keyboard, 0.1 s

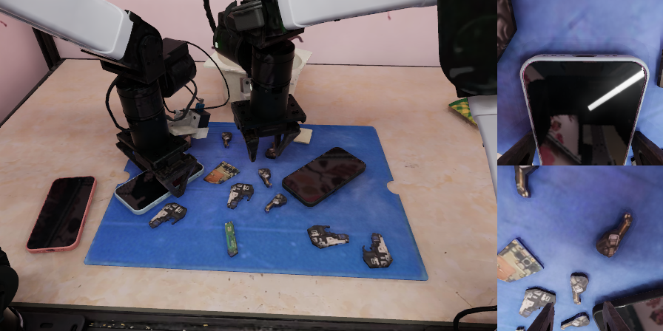R 28 389 460, -3 100 3, 96 2 29, 42. L -152 429 437, 1 100 2, 74 1 -67, 82. Camera 445, 0 68 74, 100 0 0

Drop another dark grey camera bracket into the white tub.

R> f1 L> d1 r12 w1 z10
